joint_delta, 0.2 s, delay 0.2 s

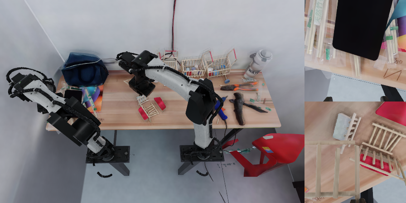R joints 50 109 105 -80 1 89, 245 61 168, 9 7 -99, -61 -78 -10, 3. L joints 54 84 73 -70 7 38, 183 444 149, 18 4 -98, 26 -97 1, 47. Camera -193 18 894, 48 -1 -88, -1 -100 0

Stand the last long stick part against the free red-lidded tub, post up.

R387413369549255440497 L500500500500500500501
